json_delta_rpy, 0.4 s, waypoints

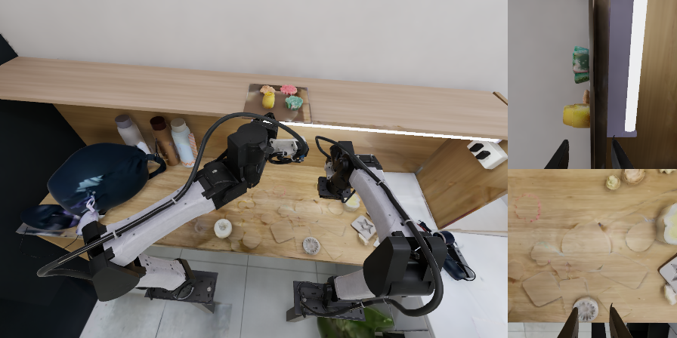R 308 -221 179, 24 0 -97, 0 -100 0, 26. L 340 11 459, 98 -21 -1, -1 1 -100, 35. Camera -111 24 802, 64 3 -77, 9 -100 3

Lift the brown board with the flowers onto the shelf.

{"right": {"position": {"x": 0.0, "y": 0.0, "z": -0.2}, "grip": 0.27}, "left": {"position": {"x": -48.3, "y": 9.0, "z": 7.4}, "rotation": {"roll": -0.6, "pitch": -0.5, "yaw": 0.6}}}
